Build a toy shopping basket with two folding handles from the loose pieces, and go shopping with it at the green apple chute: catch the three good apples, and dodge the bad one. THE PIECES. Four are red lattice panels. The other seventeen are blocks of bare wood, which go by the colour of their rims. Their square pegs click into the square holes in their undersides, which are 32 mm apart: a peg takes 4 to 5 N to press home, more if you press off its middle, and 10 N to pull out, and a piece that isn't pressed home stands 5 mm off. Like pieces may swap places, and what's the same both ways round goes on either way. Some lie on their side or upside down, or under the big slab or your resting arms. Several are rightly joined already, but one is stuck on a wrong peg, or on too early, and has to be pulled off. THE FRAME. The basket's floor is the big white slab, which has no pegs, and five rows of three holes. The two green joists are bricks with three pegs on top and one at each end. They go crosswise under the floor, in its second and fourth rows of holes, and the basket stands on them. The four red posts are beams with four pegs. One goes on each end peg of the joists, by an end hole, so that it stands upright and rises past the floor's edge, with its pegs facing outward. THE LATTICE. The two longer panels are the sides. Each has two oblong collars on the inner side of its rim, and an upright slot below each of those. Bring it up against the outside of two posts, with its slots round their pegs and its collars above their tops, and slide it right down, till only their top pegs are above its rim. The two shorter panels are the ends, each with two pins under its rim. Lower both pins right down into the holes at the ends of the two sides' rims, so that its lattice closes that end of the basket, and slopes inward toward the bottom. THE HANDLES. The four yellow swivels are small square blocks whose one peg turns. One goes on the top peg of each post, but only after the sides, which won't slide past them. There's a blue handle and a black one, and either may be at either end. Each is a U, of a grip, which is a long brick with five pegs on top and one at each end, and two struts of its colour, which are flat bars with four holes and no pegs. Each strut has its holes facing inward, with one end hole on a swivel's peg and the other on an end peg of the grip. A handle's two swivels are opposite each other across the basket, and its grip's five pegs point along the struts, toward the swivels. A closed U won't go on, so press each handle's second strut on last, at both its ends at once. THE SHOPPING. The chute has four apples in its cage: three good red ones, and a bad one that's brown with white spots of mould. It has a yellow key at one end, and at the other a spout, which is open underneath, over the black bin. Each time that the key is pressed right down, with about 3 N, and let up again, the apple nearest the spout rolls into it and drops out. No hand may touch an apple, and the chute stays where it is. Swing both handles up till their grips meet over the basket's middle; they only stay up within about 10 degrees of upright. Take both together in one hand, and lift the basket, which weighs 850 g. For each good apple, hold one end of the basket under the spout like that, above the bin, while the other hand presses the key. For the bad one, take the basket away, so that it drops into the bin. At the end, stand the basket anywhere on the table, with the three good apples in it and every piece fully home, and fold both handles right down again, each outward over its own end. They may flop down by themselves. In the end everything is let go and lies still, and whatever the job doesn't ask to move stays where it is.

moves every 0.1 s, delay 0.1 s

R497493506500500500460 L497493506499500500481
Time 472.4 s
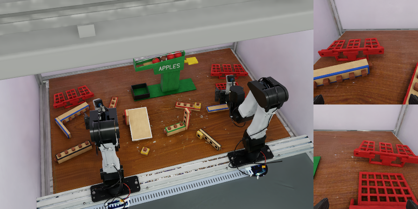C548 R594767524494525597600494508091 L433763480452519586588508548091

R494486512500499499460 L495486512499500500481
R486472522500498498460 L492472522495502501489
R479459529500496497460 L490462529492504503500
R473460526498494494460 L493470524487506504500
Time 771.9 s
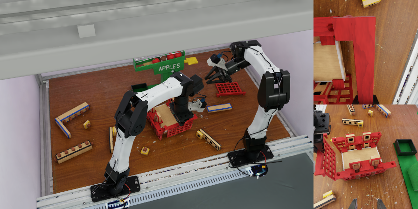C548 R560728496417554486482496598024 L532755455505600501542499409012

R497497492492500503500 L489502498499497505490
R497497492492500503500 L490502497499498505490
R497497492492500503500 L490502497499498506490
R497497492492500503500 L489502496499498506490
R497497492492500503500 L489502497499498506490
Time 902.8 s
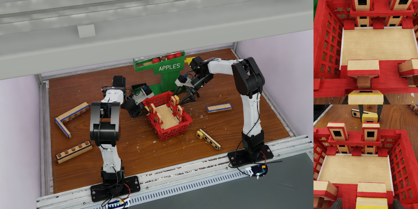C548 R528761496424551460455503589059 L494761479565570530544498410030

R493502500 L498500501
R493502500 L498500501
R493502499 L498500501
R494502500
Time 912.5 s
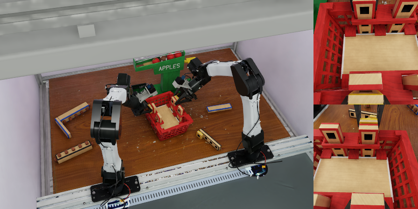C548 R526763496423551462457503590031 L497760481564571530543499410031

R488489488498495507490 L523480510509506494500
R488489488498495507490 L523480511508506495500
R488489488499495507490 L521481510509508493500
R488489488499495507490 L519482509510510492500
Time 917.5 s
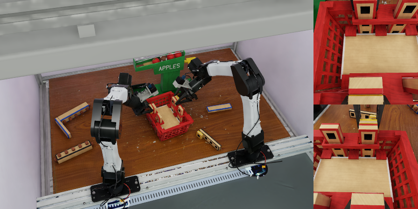C548 R526763496423551461457504590031 L498760481564571529544497410031

R503504505502502498490 L495506496498498502500
R503504505502501498490 L495505497498498502500
R503504505502501498490 L495505497498499502500
R503504505502501498490 L495505497498499502500
R503504505502502498490 L495505497498498502500
R502502502502501499490 L498502498500499502500
R502499499502500501490 L502499498502500501500
R502499499 L501499498
R502499499
R498496496501499503490 L506493502504502499500
R494494492500497504490 L512488505506504496500
R494493492500497504490 L513487505507505496500
R492491491499497506490 L517483507508506494500
R490490489498496506490 L520480509509507493500
R489489488498495507490 L523478510510508492500
R487488487498495508490 L524477511510508491500
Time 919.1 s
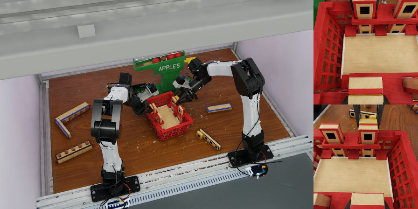C548 R526763496423551461457504590031 L499760481564572528543497410031

R487488487498495508490 L524477511511508491500
R487488487498495508490 L524477511510508493500
R488488487498495508490 L525477512510508495500
R487488487498495508490 L524478511511510493500
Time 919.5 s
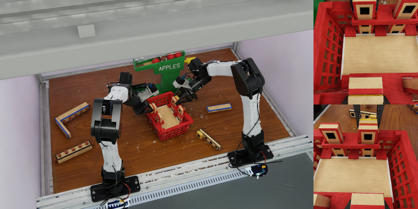C548 R526763496423551461457504590031 L499760481563572528543497410031

R487488487498495508490 L523479510512513490500
R487488487498494508490 L522479509513510487500
R487488487498495508490 L522479508513507485500
R487488487498495508490 L523478509512505487500
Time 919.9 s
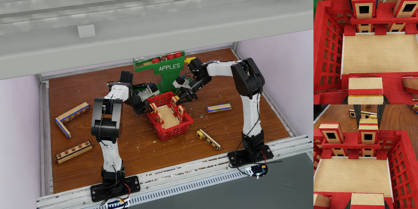C548 R526763496423551461457504590031 L499760481563573527542497409031

R487487487498495508490 L524477509511503489500
R487488487498495508490 L524477510511506491500
R487488487498494508490 L523478510512508491500
R487488487498494508490 L523478510512509491500
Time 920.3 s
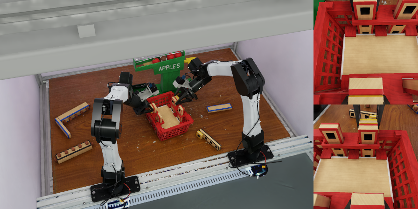C548 R526763496423551461457504590031 L499760481563572528543497410031

R487488487498494508490 L523478510512509491500
R487488487498495508490 L523478510512508491500
R487488487498495508490 L523478510512508491500
R487487487498495508490 L523478510512508491500
R487488487498494508490 L523478510512508491500
R487488487498494508490 L523478510512508491500
R487488487498494508490 L523478510512508491500
R490490490498496506490 L520481508510507492500
R493493493499497504490 L516484507508506494500
R497496497499499502490 L511489504506504496500
R500499500500500501490 L507493502504503497500
R501500500 L506494502503502498500
R502501502500501499490 L503497500502501499500
R503502503 L501499499500501500500
R504503504500502498490 L499501498499500501500
R505504504501502497490 L498502498
R504504504501502497490 L496504497498499501500
R504504504501502497490 L495505497497498502500
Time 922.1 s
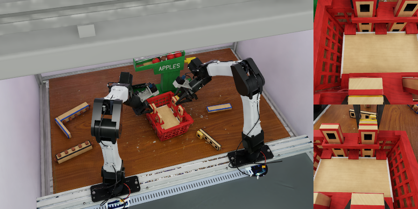C548 R526763496423551461457504590031 L498760481562573527544497410031

R504504504501502498490 L494507495496498503500
R504504504501502498490 L495507495496498502500
R504504504501502497490 L495506496497498502500
R504504504501502497490 L495506497497498502500
R504504504501502497490 L495506496497499502500
R504504504501502497490 L495506496497499502500
R504504504501502497490 L495506497497498502500
R504504504501501497490 L496506497497498502500
R504504504 L496506497497498502500
R504504504 L496506497497499502500
R504504504 L496506497497499502500
R504504504 L496506497497498502500
R504504504 L496506497497498502500
R504504504 L496506497497499502500
R503504504 L496506497497499502500
R503504504 L496506497498499502500
R503504504 L496506497497498502500
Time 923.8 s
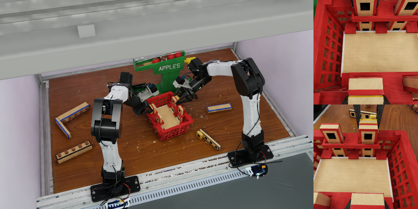C548 R527763496423551461457505590031 L498761481562574527544497410031

R503504504 L496506497497498502500
R503504504 L496506496497498502500
R502504504 L496506496497498502500
R502504504 L496506496497498502500
R502504504 L496506496497498502500
R502504504 L496506496497498502500
R502504504 L496505497497499502500
R502504503 L496505497498499501500
R502504503 L497505497
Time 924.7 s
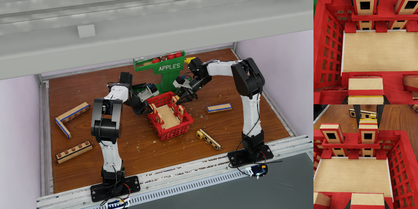C548 R527763496423551461457505590031 L498761481562574527544497410031

R502501501502501500490 L500501497500500502490
R502499499502500502490 L502498498502500502490
R503499499 L502499498
R503500498
R503499498 L499499498501500501531
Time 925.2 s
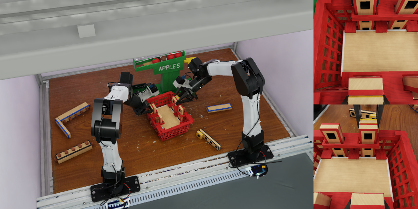C548 R527763496423551461457504590031 L498761481561574527544497410030

R502499498 L499499497501500501531
R502499498 L501498498502500500520
R501499496 L503496500503501499500
R500499495 L504494501504501498500
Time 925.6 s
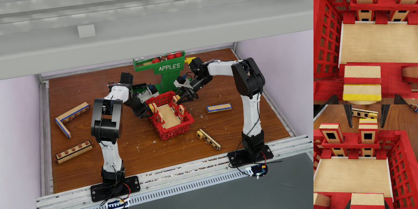C548 R528763497423551462458504591031 L497762480558577527545497411060

R500499495 L504492502504502497500
R500499495 L505492502504502497500
R500499495 L505492502504502497500
R500499495 L500485499505502497500
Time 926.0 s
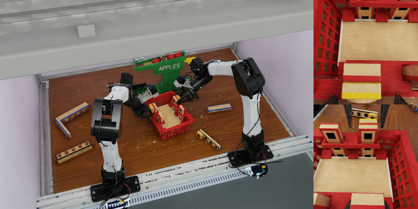C548 R528763497423551462458504591031 L497763480557578526546496411060

R500499495 L494478497505502497500
R499499496 L487469494504500497500
R499499496 L482461494504498496500
R499499497 L481463497502492495500
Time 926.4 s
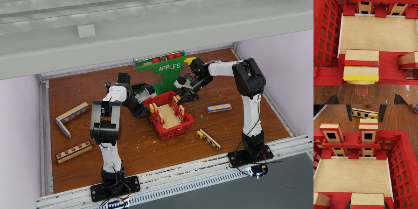C548 R528763496423551463458502591031 L493760478556579526548495412060

R499499497 L483470498500487495500
R499499497 L482478499498483494500
R499499497 L479482502497480495500
R499499497 L474485505498477496496
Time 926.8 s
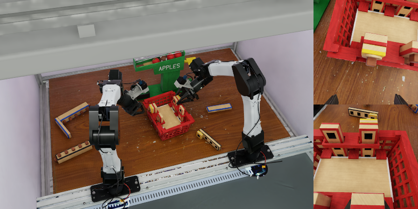C548 R528763496423551463458502591031 L485754476553579531560491421060

R499499497 L471486506499476497500
R499499497 L468488506500476498500
R499499497 L466491506500476498500
R499499497 L464494505500476499500
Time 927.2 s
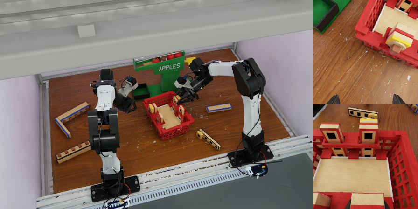C548 R528763496423551463458502591031 L475751478544580540578488439057

R499499497 L463496505500476499500
R499499497 L461496505501476500500
R499499497 L459495505502475500500
R499499497 L457496505504475501500
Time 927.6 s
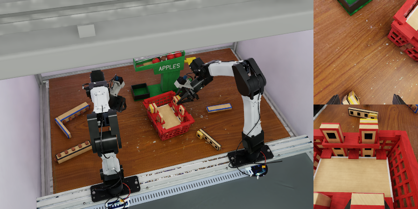C548 R528763496423551463458502591031 L462752477532583545592485463057

R499499498 L456496505505476502500
R499499498 L455496505506476503500
L454496506506477504500
L467494507507484504500
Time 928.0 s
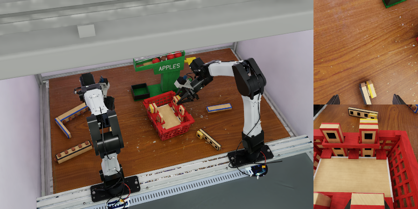C548 R528763496423551463458502591031 L448754476517585549599487489057

L467495506507484504500
L463497505507483504500
L468495505508485504500
L464496504508484505500
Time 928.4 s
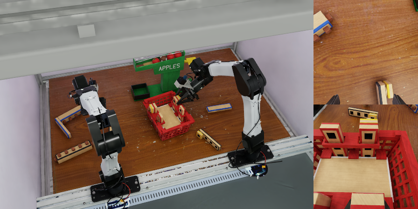C548 R528763496423551463458502591031 L438756475505586550599489508057

L462498504508483506500
L466497504508486506500
L463498503508485506500
L460500503509484507500
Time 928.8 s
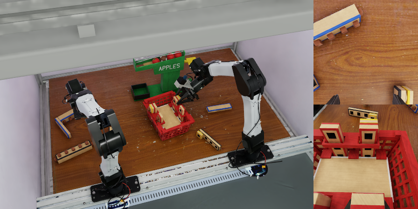C548 R528763496423551463458502591031 L428758472493586550597493525057

L464500503509486506500
L462504502509485507500
L460506502509484508500
L463506502508486508500
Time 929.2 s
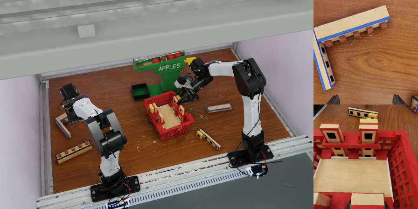C548 R528763496423551463458502591031 L418761470482585550591496540057

L463509502509485509500
L464508503510486509500
L466509502510487509500
L470507504510489509500
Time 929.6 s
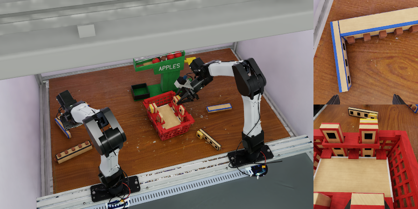C548 R528763496423551463458502591031 L409768466471583547584499554057

L475504507510492509500
L479502509510494509500
L481500509510495509500
L484497509509497508500
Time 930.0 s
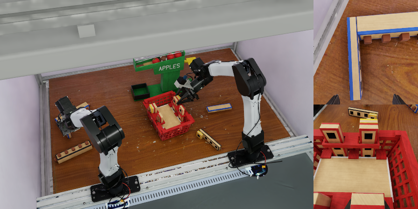C548 R528763496423551463458502591031 L404773464463581546579501562057

L486496509509498507500
L487496509508498507500
L489499508508498506500
L490500507507498506500
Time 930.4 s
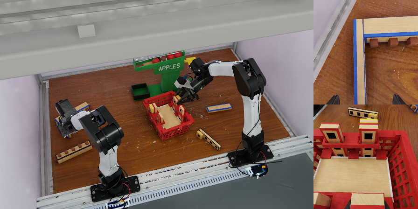C548 R528763496423551463458502591031 L403775464459578547577501564057

L490499508508498506500
L491496508507499506500
L491493509507500505500
L492491509506500505500
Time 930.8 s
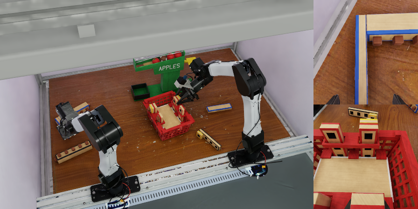C548 R528763496423551463458502591031 L402777464457577547576501565057

L492491509506500505500
L493492508506500504500
L494492508506501504500
L494493508505501504500
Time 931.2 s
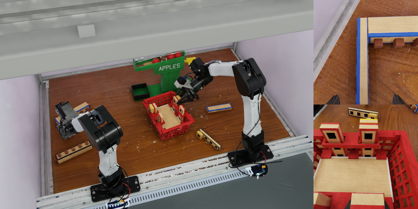C548 R528763496422551463458502591031 L402777464457576548575502566057

L494493508505501504500
L494493508505501504500
L494493508505501504500
L494493508505501504500
L495494507505501503500
L496495506504501502500
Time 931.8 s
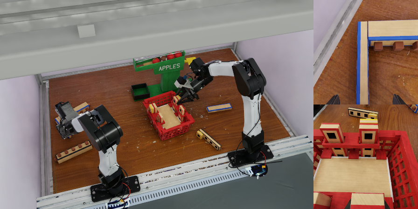C548 R528763496422551463458502591031 L401776465455575549575502566057

L498496504503501502500
L499497504
L500498503
L500498503
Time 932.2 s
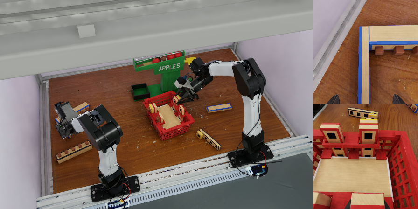C548 R528763496422551463458502591031 L400775465454573550575502566057

L500498503
L500498503
L501498503
L501498503
L500498503
L501498503
L501498503
L501498503
L497500504502501500500
L494503505503501500500
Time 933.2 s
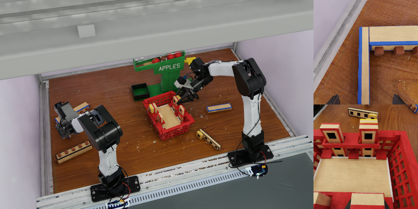C548 R528763496422551463458502591031 L400775465454573550575502566057

L491507507504501500500
L489509510504501500500
L489509514504502501500
L489508516504502501500
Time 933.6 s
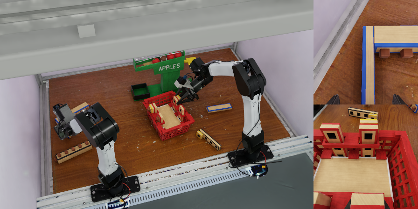C548 R528763496422551463458502591031 L397780466454573550574501567057

L490502515504502502500
L489497516504502503500
L488493516505502503500
L488493516505502503500
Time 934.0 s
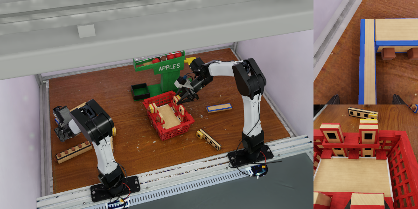C548 R528763496422551463458502591031 L396785468455574550574500567057

L490495515504501503500
L491496514503501503500
L492495513503501502500
L492494512503501502500
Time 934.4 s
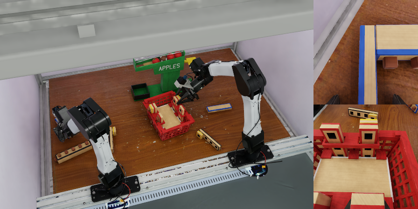C548 R528763496422551463458502591031 L394786469455574551575500567057

L492494512503501502500
L493493511503501502500
L494493510503501502500
L495492509503501502500
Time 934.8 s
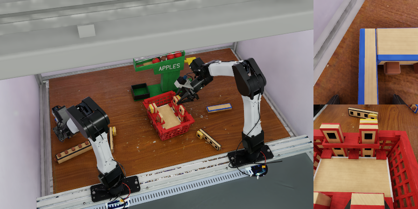C548 R528763496422551463458502591031 L394787470455573551575500567057

L496492509503501502500
L496492509503501502500
L496493508503501502500
L496493508502501502500
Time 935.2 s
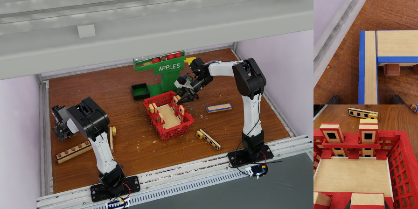C548 R528763496422551463458502591031 L393787471454573551575500567057

L497493508502501502500
L497494507
L497494507
L496494507
L497494507
L497494507
L497494507
L497494507
L497494507
L497494506
L497495505
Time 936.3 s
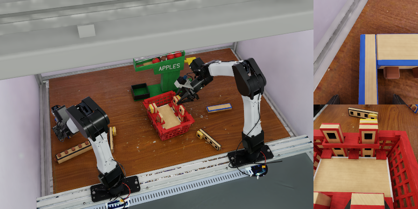C548 R528763496422551463458502591031 L393786471454572552575500567057

L498497503
L499499502
hold
hold
hold
L500498501
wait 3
L500499501500501500460
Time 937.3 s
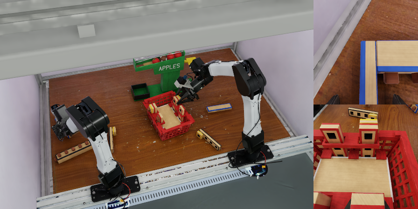C548 R528763496422551463458502591031 L392785472453571552575500567057

L500499501500501500460
L500499501500501500462
L501500500500501500482
L501500500500500500485
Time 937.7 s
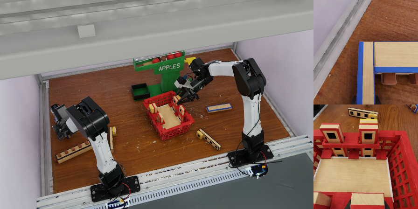C548 R528763496422551463458502591031 L392785472453571553575500567015

L501500500500500499485
L501500500500500500485
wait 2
L501496500
L500491500
L501484500
L501478500
L501472500
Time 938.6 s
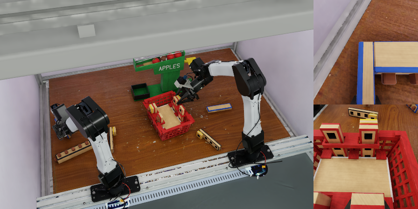C548 R528763496422551463458502591031 L392785472454572552575500567015

L499469501
L499474502
L500482501
L500489500
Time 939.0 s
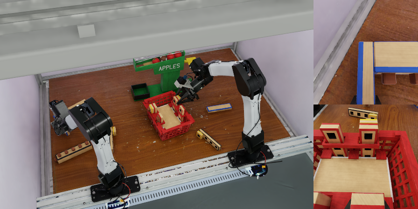C548 R528763496422551463458502591031 L392779472454572552575500567015

L500490500
L499488501
L499487502502500502490
L498487502503500502490
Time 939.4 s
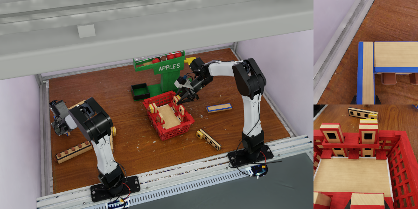C548 R528763496422551463458502591031 L392780472455573551575500567015

L498487502503500502490
L498486503503500502490
L498486503503501502490
L498487503503501502490
L498486503503500502490
L498486504503501502490
L498486504503501502490
L498486503503500502490
L498486504504501502490
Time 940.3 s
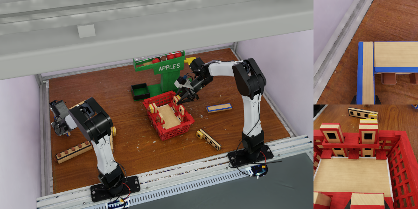C548 R528763496422551463458502591031 L393780472455574551575500566015

L498486503504500502490
L498486503503500502490
L499486504503501502490
L498486504503501503490
L498486503504500503490
L498486504504500502490
L497486503504500503490
L498486503504500503490
L498486504504500503490
R502506500500501498490 L502480507505503504490
R503512501500501495490 L506474511506505506490
R504511501500501495530 L515463517509508509490
R504511501500501495530 L523457523511512511490
R503511501500501496526 L528455524512514513490
R503513502501501495500 L529457522512514513490
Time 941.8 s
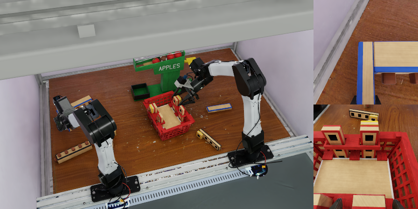C548 R528762496422550462458503591059 L397772476455568558580501561015

R504514503502501495500 L525464518511512511490
R510511506502501494500 L526463517512513512490
R515507508502501494500 L528461517513513512490
R517506509502501494500 L526464515512512511490
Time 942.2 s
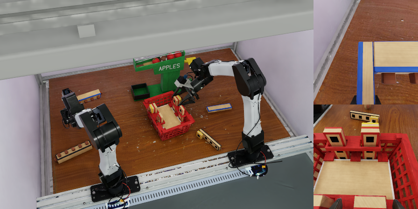C548 R528761495422550461457504590060 L405764481457559568586505550015

R525502513503501495500 L528460517514513512490
R532499516503501495500 L529459516515513513490
R530499515503500495500 L527463513513512511490
R523490520509501496500 L531458513515513512490
